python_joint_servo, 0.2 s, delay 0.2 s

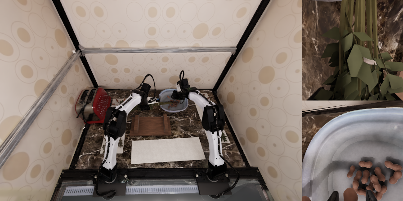R joints 15 131 113 -35 -9 17, 566 -136 111, 53 30 -79, 8 -95 -30, 34. L joints -26 124 106 -47 -3 61, 481 102 113, 40 -12 -91, -92 -12 -38, 74. Camera -127 67 896, 64 -1 -77, -1 -100 0
right.servo_j([0.264, 2.295, 1.970, -0.617, -0.159, 0.296])
right.gripper.move(0.034)
left.servo_j([-0.461, 2.160, 1.847, -0.818, -0.044, 1.071])
left.gripper.move(0.074)

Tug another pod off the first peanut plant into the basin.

right.servo_j([0.264, 2.288, 1.970, -0.619, -0.159, 0.296])
right.gripper.move(0.035)
left.gripper.move(0.063)
